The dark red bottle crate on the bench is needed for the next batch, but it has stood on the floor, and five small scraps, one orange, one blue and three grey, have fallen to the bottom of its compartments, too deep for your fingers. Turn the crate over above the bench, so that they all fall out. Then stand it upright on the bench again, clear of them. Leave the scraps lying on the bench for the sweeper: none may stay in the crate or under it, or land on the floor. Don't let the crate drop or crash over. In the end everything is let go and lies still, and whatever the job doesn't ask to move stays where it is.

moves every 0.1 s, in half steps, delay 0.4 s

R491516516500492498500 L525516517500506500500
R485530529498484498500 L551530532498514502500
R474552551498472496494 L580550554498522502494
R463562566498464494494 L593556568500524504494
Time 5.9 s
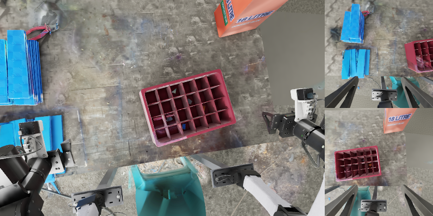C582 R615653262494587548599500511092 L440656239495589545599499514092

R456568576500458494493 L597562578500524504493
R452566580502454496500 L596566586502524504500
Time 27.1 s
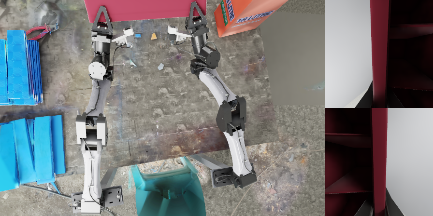C582 R546662355466440572507422438013 L473663348509439578495578562013

R500458460448502502490 L506448464444510503490
R496482460440502501490 L504470462438510503490
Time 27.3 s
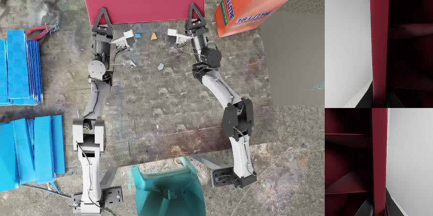C582 R546666355466455583505411454013 L473667348509454588498589546013

R494510458432502501490 L500498460430508501490
R492534458426502499490 L498524456422508500490
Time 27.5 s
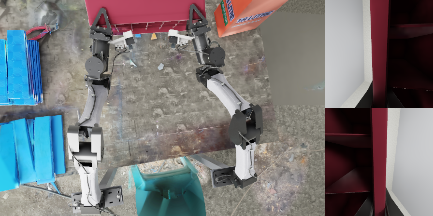C582 R546664354466466588502406465013 L473666347509465593500594535013

R488550453422502498490 L496540450418508498490
R486548449422502498490 L495536444418506498490
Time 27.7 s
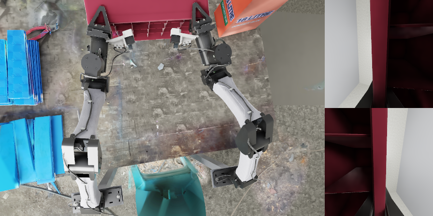C582 R547656350467480592500402479013 L473658344510479597502598521013

R485536437426502499490 L491526430422506498490
R483524425430500499490 L490512417426506497490
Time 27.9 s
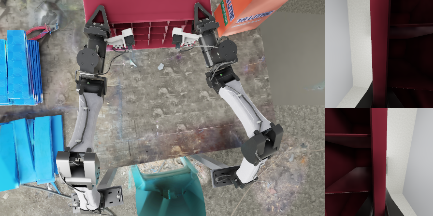C582 R547653347468495594499400494013 L474655342511493599504600506013

R484526413432500499490 L488514403428504497490
R482540405430500499490 L489526393426502497490
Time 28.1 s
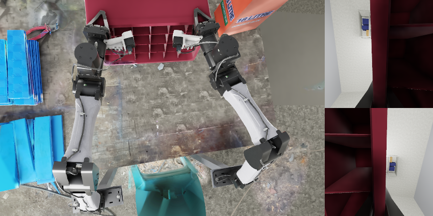C582 R547658344469515594497401515013 L474660339513514598505599485013

R481576399426498499490 L487560383422502496490
R479612393420498498490 L484596375416500496490
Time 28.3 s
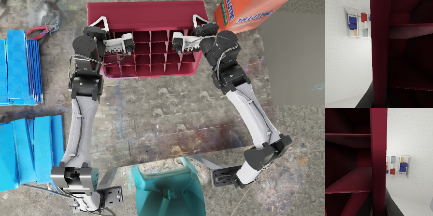C582 R548661342470530591496405530013 L474664337514529595506595470013

R477652393416496498490 L482634373412500496490
R475674391414496498490 L480656367410498498490
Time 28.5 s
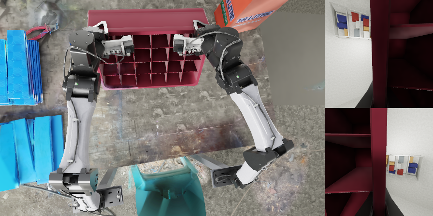C582 R548660335472547584496412547013 L475663331516545588507588453013

R473684393420496498490 L478662369414496498490
R473690397424494499490 L478668371418496498490
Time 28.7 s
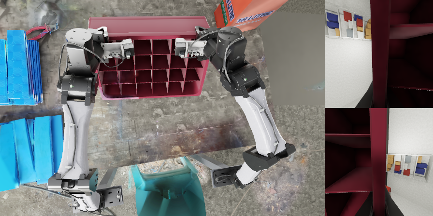C582 R549658330474554580496417555013 L475662327518553583507583445013

R473700395426494501490 L478674369422496500490
R477688387430494501490 L480664363424496499490
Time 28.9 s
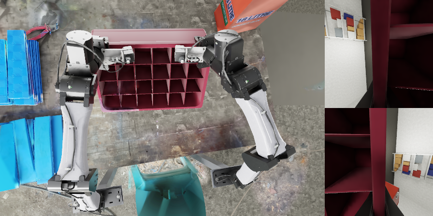C582 R549663323475565572496426567013 L476667321520564574507575434013

R481668389438494501490 L482642365432496501490
R483646395444494501490 L484620371438496501490
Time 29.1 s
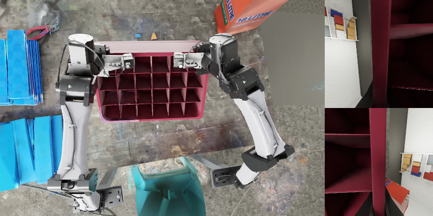C582 R549669317477575562496436576013 L476674315521573565507565424013

R484618407452494502490 L485592383448494502490
R486602415458494502490 L487576391452494502490
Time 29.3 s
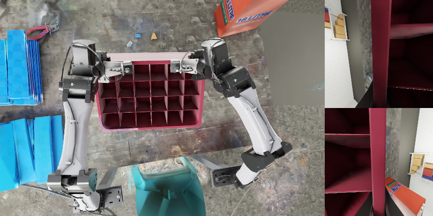C582 R549681313477583552496446584013 L475686310522581554507554416013

R486592421462494502490 L487562397456494502490
R488586421462494502490 L489558399456494502490
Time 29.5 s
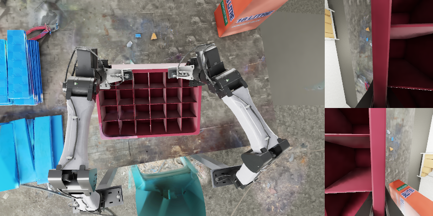C582 R548693307478589541497458590013 L475697304523587543507543410013

R487574425464494502490 L488546403458494502490
R489566427464494502490 L488536407460494502490
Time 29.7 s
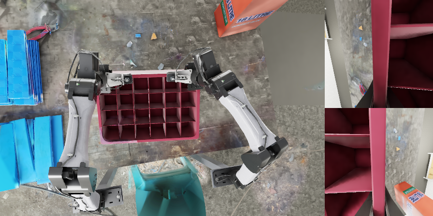C582 R548700303479592534497465593013 L475705299523590536507536407013

R489560429466494502490 L488530409460494502490
R489558429466494500490 L488530411462494502490
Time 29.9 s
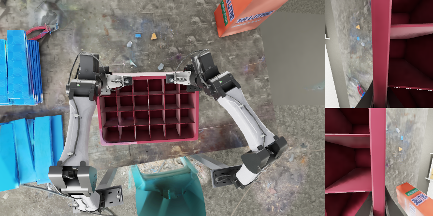C582 R548703302478592533497466594013 L475708298523591535507534406013

R489558429466494500490 L490530409460494502490
R491558432466494500490 L490530411462494502490
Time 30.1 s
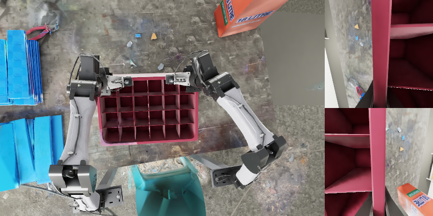C582 R548705301478592532497467594013 L475709298523591534507534406013

R493556436466496500490 L494528420462496502490
R495546444470496501490 L495522428466496500490
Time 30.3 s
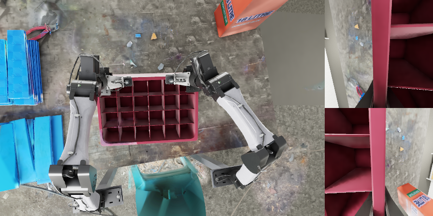C582 R548705301478592532497466594013 L474709298523591534507534406013

R496536454474496501490 L497512438470496501490
R498532462478496501490 L498510446474496501490
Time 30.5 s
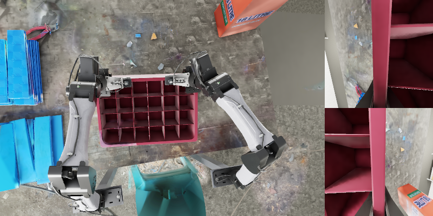C582 R547706300478593531497468595013 L474710296523591533507533406013

R497528468482496501490 L498508452478496501490
R497526474484496501490 L498506460480496501490
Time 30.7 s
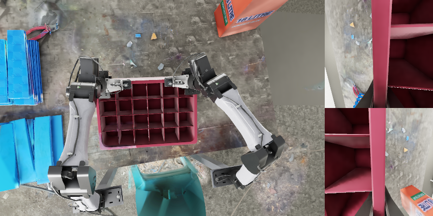C582 R547708298478593528497471596013 L473711294523593530507529405013

R499522480488496499490 L498506466484496499490
R499520486490496500490 L499504474486496499490
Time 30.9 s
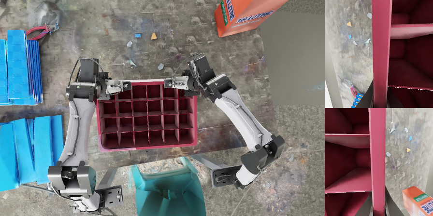C582 R547708296478594525497474596013 L473712292522593527507526404013

R500518492494496500490 L501504480490498500490
R500516496 L501504484492498500490
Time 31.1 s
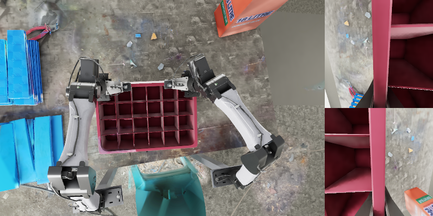C582 R547709295477595523497476597013 L473712290522594525507524403013

R500514500 L500502490494498500490
R500512502 L500502494
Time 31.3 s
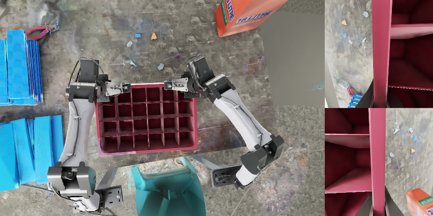C582 R546709293477595520497478598013 L473712289522595523508522403013

R500512504
R500512504
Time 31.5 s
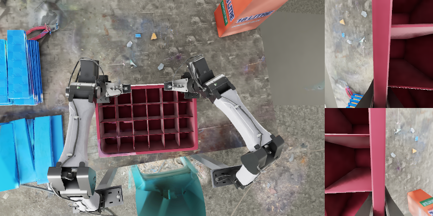C582 R546710293477595519496479598013 L473712288522595522508520402013

R500510504
R502508504 L500500506
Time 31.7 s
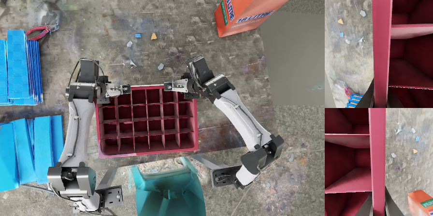C582 R546710292476595519496480598013 L473712287522596520508518402013

R502508504 L500500508
R504506504 L500498508
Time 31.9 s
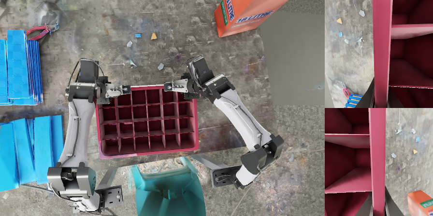C582 R546710292476595518495480598013 L473712286522596519508517402013

R504504504 L502498508
R506504502 L502498508
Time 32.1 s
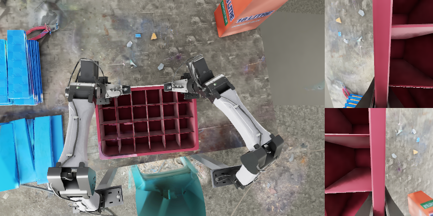C582 R546710292476595518495480598013 L473713286522596518509517402013

R506502502 L502498508
R506502502 L502498508
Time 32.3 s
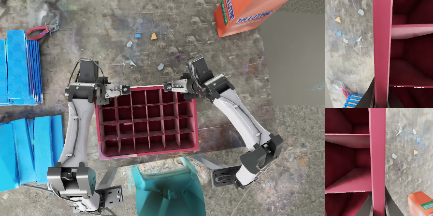C582 R546711292475595518494480598013 L472713286521596518509517402013

R504502502 L502498508
R504502500 L502498508
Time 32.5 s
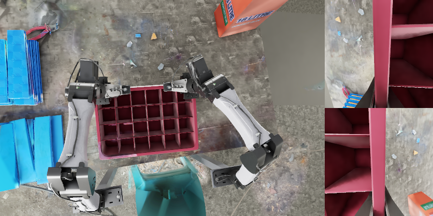C582 R546711292475595518494480598013 L472713286521596518509517402013

R504502500 L502498508
R504502502 L504498508
R504502502 L504498508
R504502500 L502500506
R504502500 L502500506
R504502498 L502502504
R504502498 L504500504
R504502498 L504500504
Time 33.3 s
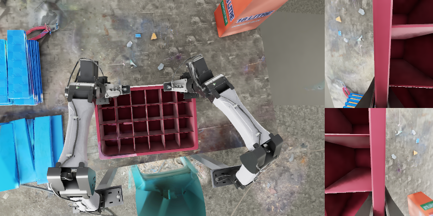C582 R545711293475595518494480598013 L472712286521596518509517402013

R506502498 L502500504
R506502498 L502500504
R506530494494502496490 L502530500498500498490
R508558490488502491490 L502560496494500496490
R509566488488502491490 L500568494492500496490
R513584481482502491490 L503586488486500495490
R519590475478504491490 L505590480482500495490
R521596471476504489490 L507594476480500495490
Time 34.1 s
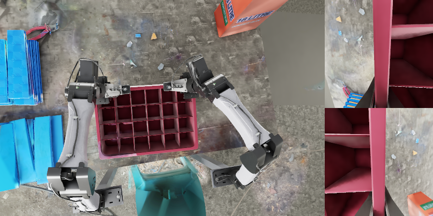C582 R545711293475595518494480598013 L472713286521596519509517402013

R520600465474504489490 L505598470478500495490
R520596467476504489490 L505592474482500495490
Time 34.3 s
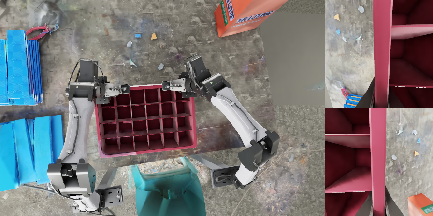C582 R545714294475595518494480598013 L471716287521596519509517402013

R521588473480504491490 L507586476484500495490
R519576483480504491490 L507574488484500495490
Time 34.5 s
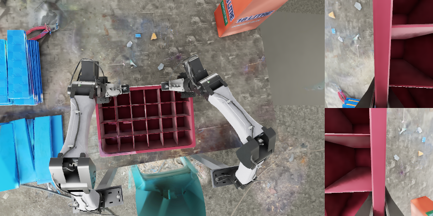C582 R545719294475596516494482598013 L471721287521596517509515402013

R516568491478504491490 L508564500484500495490
R516564491474504491490 L508560502480500495490
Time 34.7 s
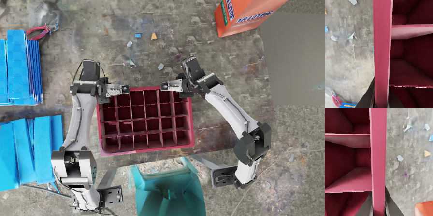C582 R544727294476596512493486599013 L471728287521597513509511401013

R518556491472504491490 L506550502478500495490
R517544481472504491490 L506540494478500495490
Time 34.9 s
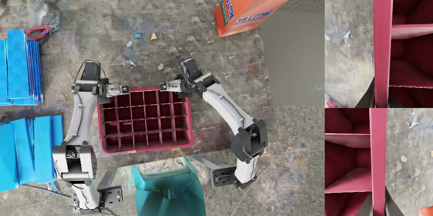C582 R544732294476597510493488599013 L471734287522597511509509401013

R517542469470504493490 L507536482478500495490
R517536469476504493490 L507532482484500495490
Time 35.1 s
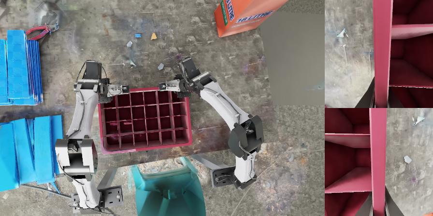C582 R544737296476597508493490599013 L471739288522597509510507401013

R513532475482504495490 L508528490492500496490
R513526473484504493531 L508524490494500496531
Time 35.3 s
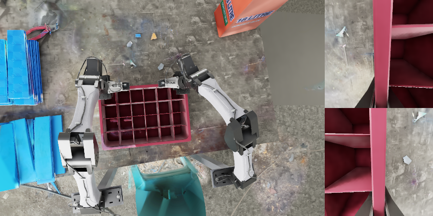C582 R544741299476597508493490599013 L471742292522597509509507401013

R513522473484504493531 L508522490494500494531
R517522475486504491523 L500524490494500500523
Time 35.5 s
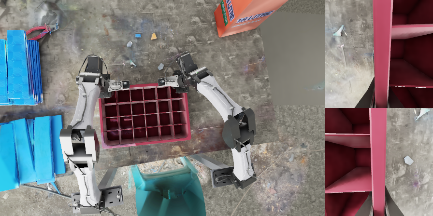C582 R544743300476597505493493600013 L471744293522597506509504401013

R531528477489504481500 L485538479491500514500
R535532478491504480500 L483542479491500520500
